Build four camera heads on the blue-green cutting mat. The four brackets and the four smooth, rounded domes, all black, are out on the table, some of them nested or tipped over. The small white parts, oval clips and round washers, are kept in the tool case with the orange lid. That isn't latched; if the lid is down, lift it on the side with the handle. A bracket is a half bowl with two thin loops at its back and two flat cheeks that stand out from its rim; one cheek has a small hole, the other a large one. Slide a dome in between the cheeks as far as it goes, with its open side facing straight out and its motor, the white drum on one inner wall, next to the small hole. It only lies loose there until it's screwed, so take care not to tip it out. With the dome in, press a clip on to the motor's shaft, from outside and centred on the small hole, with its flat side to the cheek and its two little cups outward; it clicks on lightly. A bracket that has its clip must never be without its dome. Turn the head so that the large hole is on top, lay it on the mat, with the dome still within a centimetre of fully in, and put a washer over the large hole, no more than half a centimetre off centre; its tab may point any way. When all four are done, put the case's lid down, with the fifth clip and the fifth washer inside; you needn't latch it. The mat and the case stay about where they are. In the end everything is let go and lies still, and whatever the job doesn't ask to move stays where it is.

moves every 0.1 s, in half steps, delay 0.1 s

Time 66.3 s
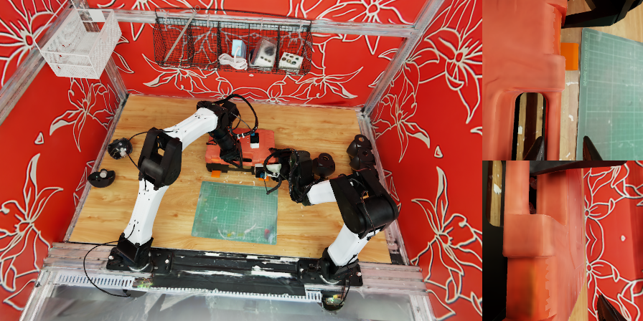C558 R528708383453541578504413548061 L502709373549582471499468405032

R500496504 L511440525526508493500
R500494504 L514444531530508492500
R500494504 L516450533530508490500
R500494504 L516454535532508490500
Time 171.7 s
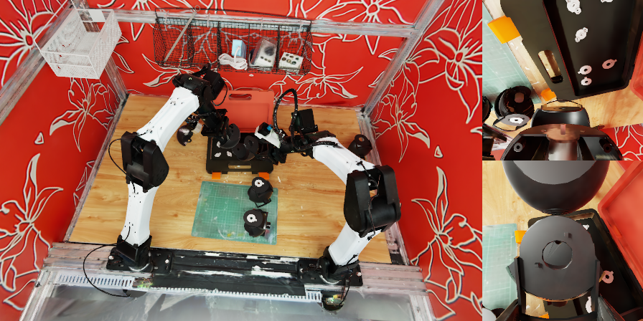C558 R516690378423559526527492596059 L488684384539592498525491597021

L494512502498498506490
L498512504500498506504
L500514506500496506500
L510520503
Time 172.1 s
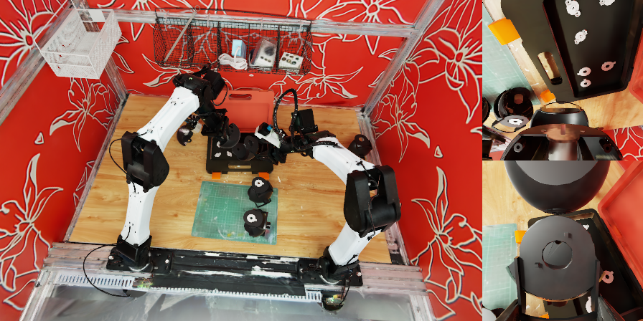C558 R516690378423559526527492596059 L487684385538593499524492597021

L520524503500496504490
L532530500
L538538498500498502504
L540544496
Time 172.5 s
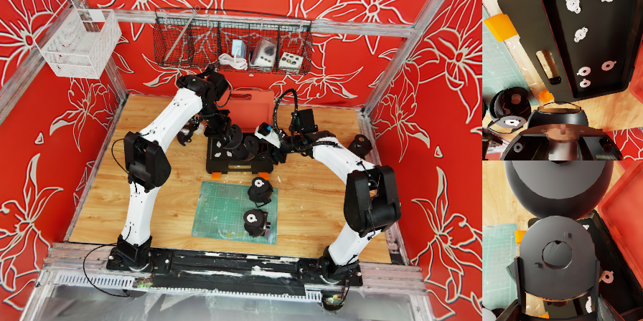C558 R516690378423559526527492596059 L490685384537593499523491597021

L540548496
L540548498500498502490
R496492500 L548548493
R490488501504498506490 L551548489498504500504
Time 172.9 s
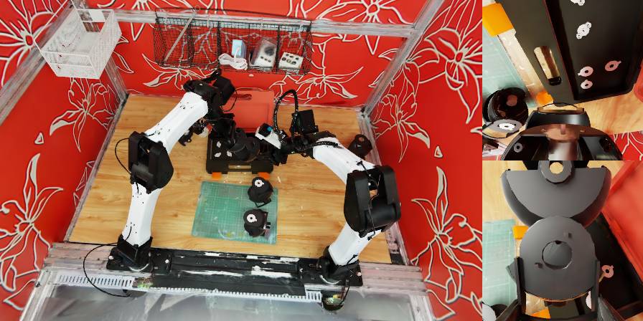C558 R517691378425561527528493596059 L494689384536593500522492597021

R490488499502498506490 L547544489
R494492496 L534534494
R498498496 L524528499500500500490
R500500496 L518524497
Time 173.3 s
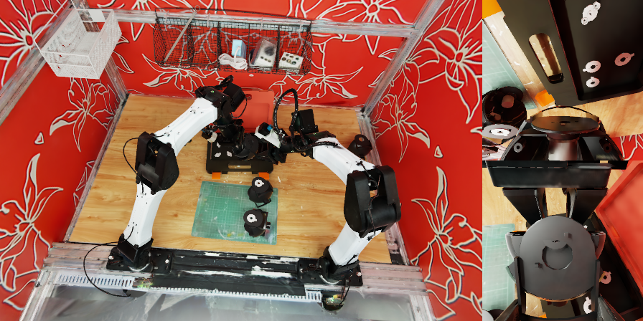C558 R516689378423558527527491596059 L501693382536593499524492597021

R502504496 L514524497498500502504
R502504496 L510522497
R502504498 L508520498
L506516500500500500490
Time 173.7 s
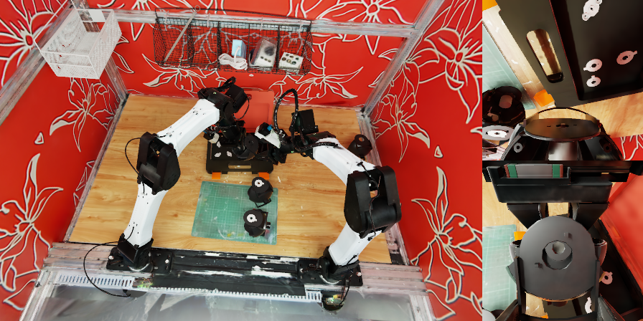C558 R516689378423558527527492596059 L502695382536593498524492597021

L506512500
L504512500500500500504
L502506498
L502504498
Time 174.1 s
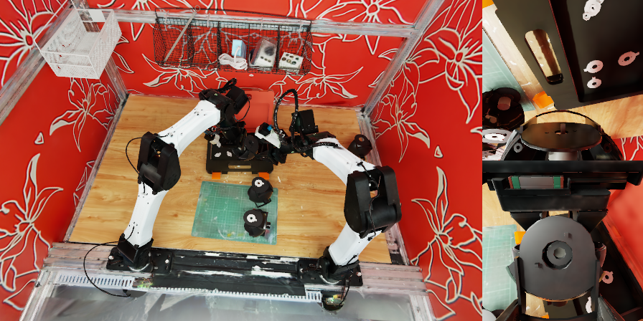C558 R516689378423558527527492596059 L503696382536593498524492597021

L500504498498500502490
hold
L500502500500500500504
hold
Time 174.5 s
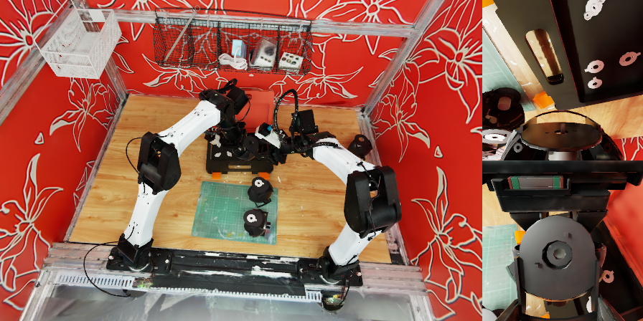C558 R516690377423558526527492596059 L503696381536593498524493597021

L500502500
L498502498498500502490
L494500494496502502519
L491498490496502504519
L481482489494502504514
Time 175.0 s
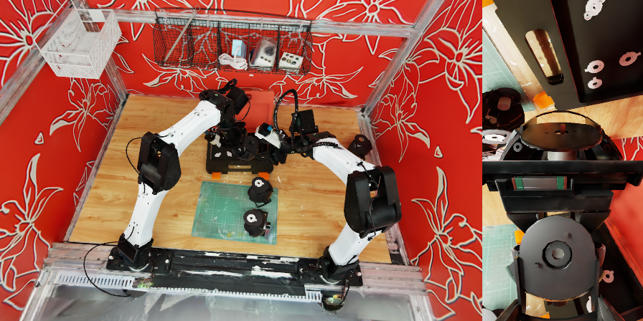C558 R516690377423558526527492596059 L503696381536593498524493597026

L473464487494504504500
L464440498498502502500
L456426506502500500500
L456438508
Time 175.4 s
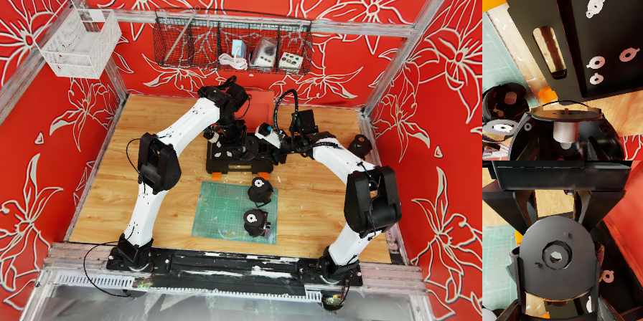C558 R516690377423558526527492596059 L502691381535594498525493597039

L460454508500500500500
R500498500502498500490 L470476500
R498500496 L480492495
R505498490500492500490 L480498495498504504500
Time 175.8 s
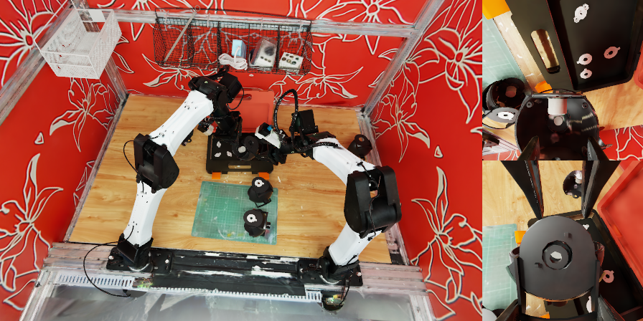C558 R516690377423558526527492596059 L498684383536593500523491597039

R511496483500488502490 L478500499500506506500
R545484479500490506490 L467506516513516519500
R577470480500494508490 L454514531522524531500
R605456480503500512490 L447526559539536546500
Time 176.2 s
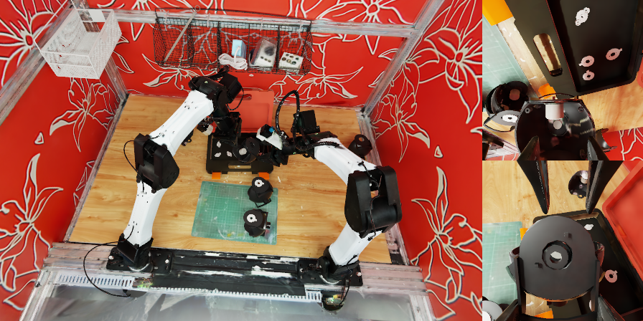C558 R519689376422558524524493597059 L497685383533594501528490596039

R611446476503502514490 L442536575549546557500
R594442465501502518490 L441542587556554567500
R580442459499502520490 L445540595562562573500
R560426457499502526490 L449538597564564575500
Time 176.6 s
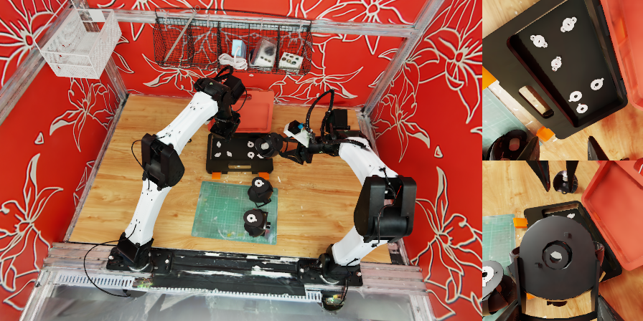C558 R538683376421553531532492594059 L490691393511598516550480584039

R548408457500504532490 L449540599564564577500
R531384454502504538490 L451526597564560573500
R521370453502504542490 L455498597566558564500
R509358449502502544490 L463482582561548551495
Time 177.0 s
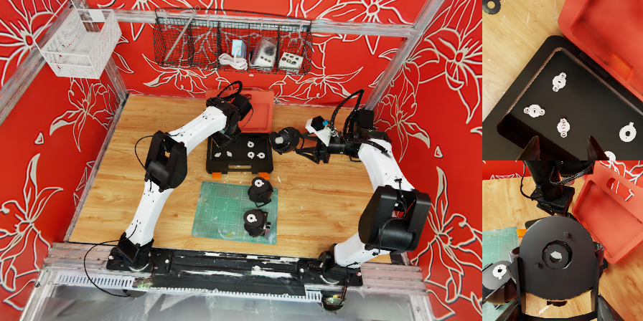C558 R548670372417542537538494592059 L483709400484592535580491559039

R503356448501502546490 L468478570554540539495
R499354446497500548490 L479478555544526526491
R501354448495498548490 L489480547533516516493
R504352456495498546490 L496472538526508507500
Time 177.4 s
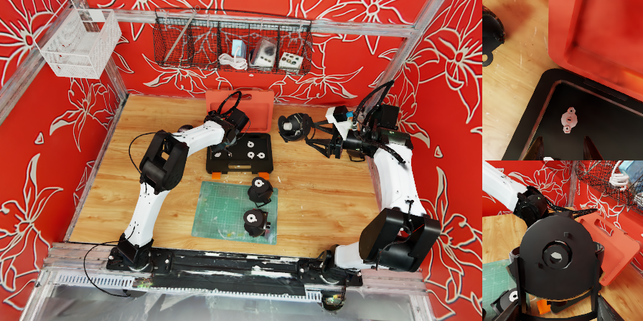C558 R550648366413525542542495591059 L478717405476582552591501541031

R508352463494498542490 L496472530520504505500
R506364470496496536490 L493474520516502503500
R505374476500496530490 L493474516512502503500
R497402480499496524490 L493472514510500503500
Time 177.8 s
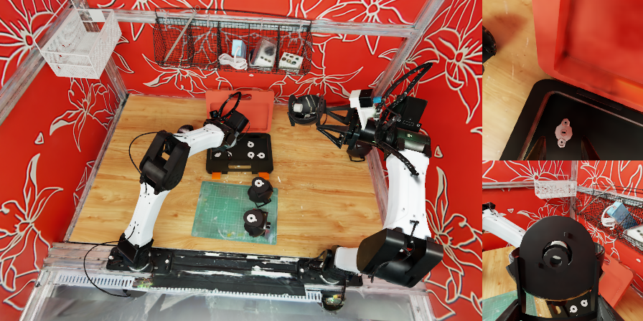C558 R552627361410508543543500590059 L479718407477579557592499538029

R493422482499496518490 L493468514510500503500
R491446488499500516490 L493468514510500503500
R494456498501504512490 L493468514510500503500
R482462507501508512490 L493470512508500502500
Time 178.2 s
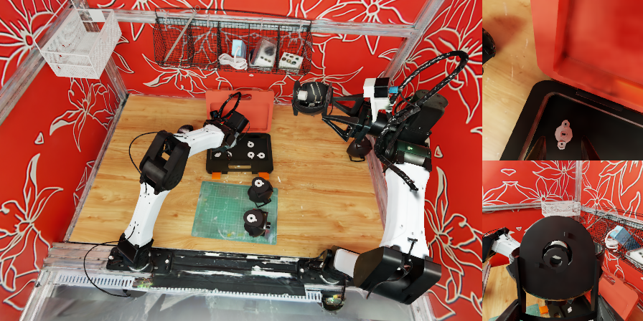C558 R550616358409499541541502591059 L478718408476578558593500538029

R469458514505510512490 L495474510508500502500
R443456515505510512490 L496476506
R429458522503512514490 L498482504
R421456520501512514490 L498492500
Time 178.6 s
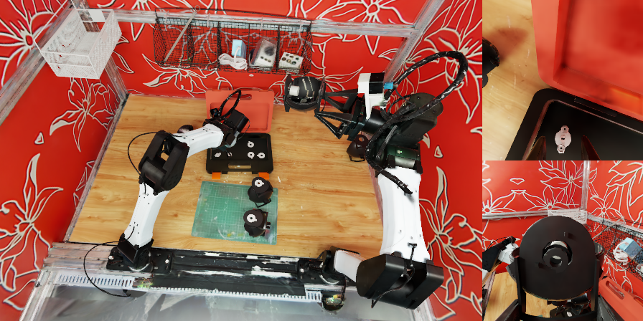C558 R542610356407495537537500593059 L478715409476575561593499537029

R421452518501512512490 L498504498
R433454514499514510490 L498510496
R443464511496514508490 L498508496
R461478516496514506490 L500506498
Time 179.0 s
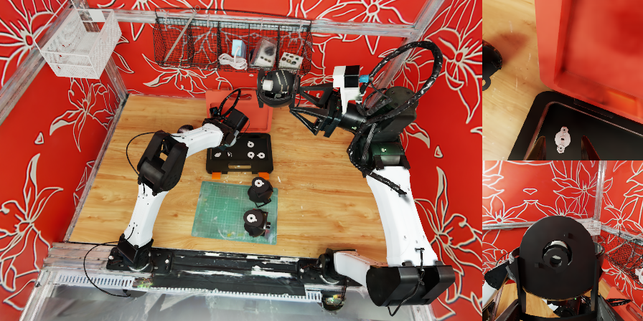C558 R526604352406490531532500595059 L478714409476575562593499538029

R471486520496514504490
R487490523498514504490
R495492524498514504490
R502494528500516502490
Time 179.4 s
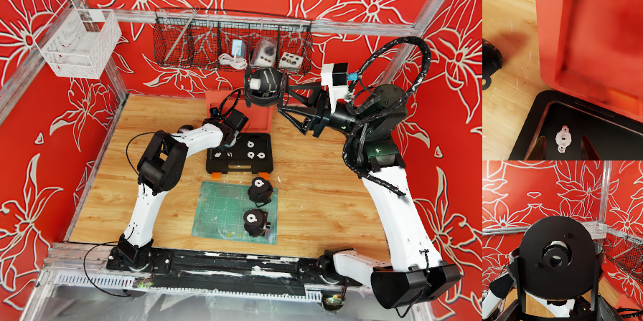C558 R520602351405490530530502595059 L478714409476575562593499538029

R503496526500514502490
R503496524500514502490
R505494524500512502490
R505494524500512502490
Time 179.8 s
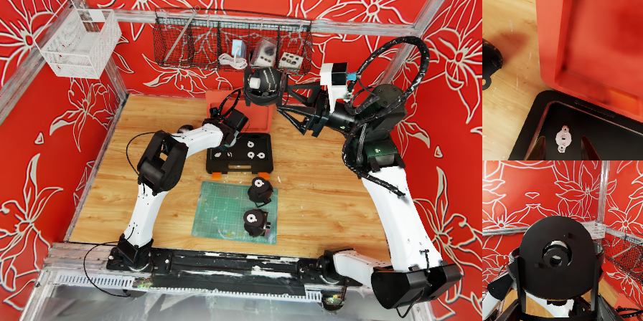C558 R520602351406489532532502595059 L478714409476575562593499538029

R503496520500510502490
R503498516500508500490
R500498508
R500498504
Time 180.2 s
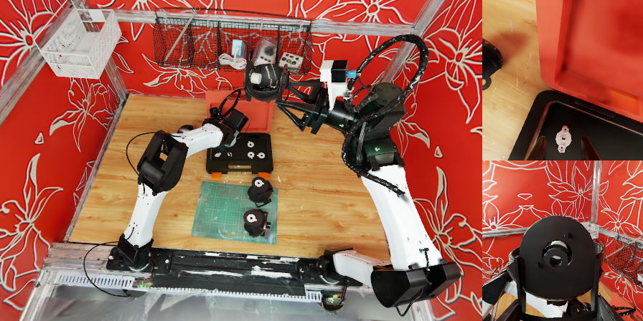C558 R521601354407489536536502593059 L478714409476575562593499538029

hold
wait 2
L502508504500500498500
L506514506502500496500
L506532504
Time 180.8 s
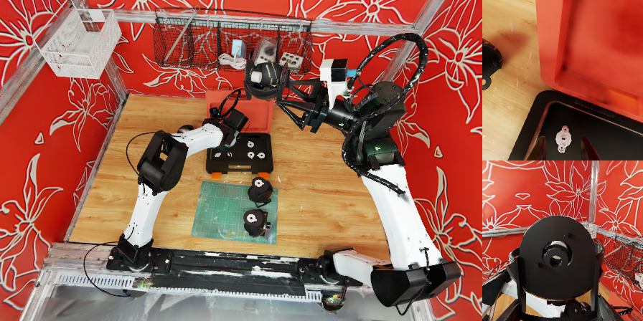C558 R521601354408489537537502593059 L478714409476575562593499538029

L508548500500500498500
L504558496
L502562494
L500556494
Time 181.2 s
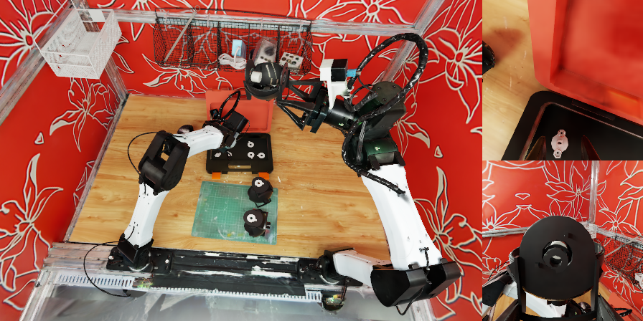C558 R521601354408489537537502593059 L478717410477574563593498537029

L500550496496500500500
L502542496
L500540496
L498534494
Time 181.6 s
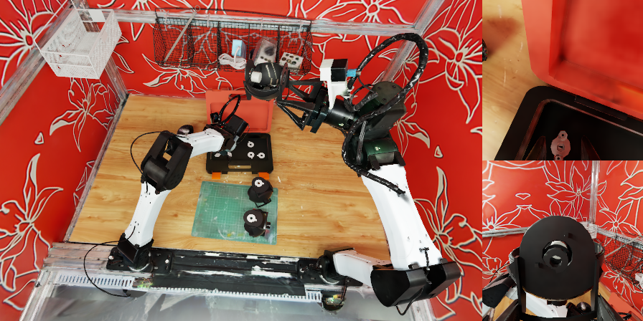C558 R521601354408489537537502593059 L478721410477574562593498537029

L498532494
L500528496
L498528496
L498528494
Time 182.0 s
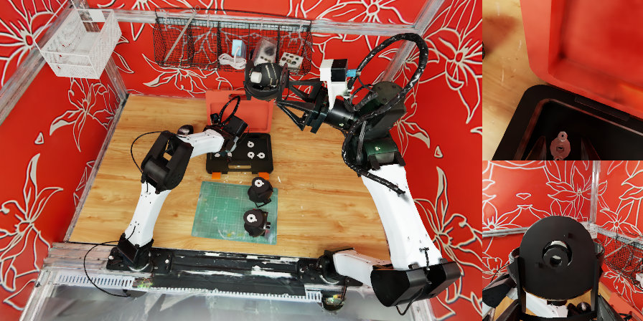C558 R521601354408489537537502593059 L478722410477574563593497537029

L498526494
L498522494
L498516496
L500506498498500502483
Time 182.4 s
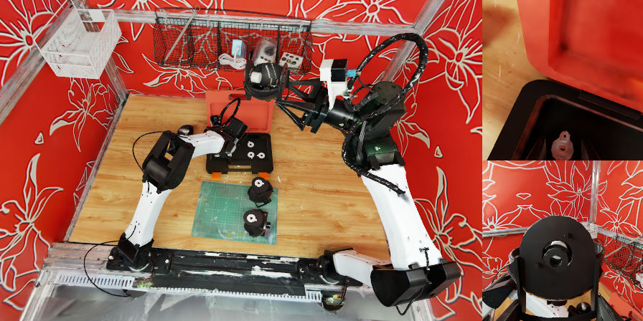C558 R521601354408489537537502593059 L478725409476575562593498537029

L500504496498500502483
L500504496498500502490
L500502496498500502495
L498500494496500502495
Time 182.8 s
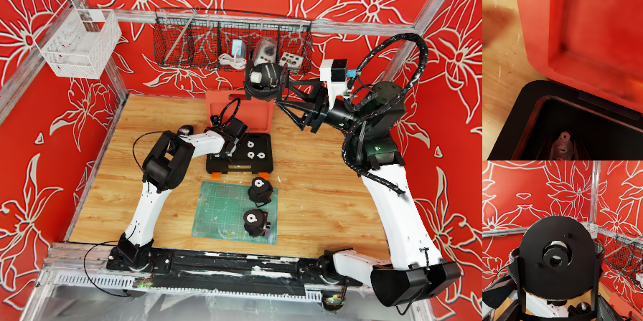C558 R521601354408489537537502593059 L478725409476575562593498538017

L496498494494500502495
L496484492494500504505
L494472492494500504500
L498452492494502500500
L504432496
L518410493497506486500
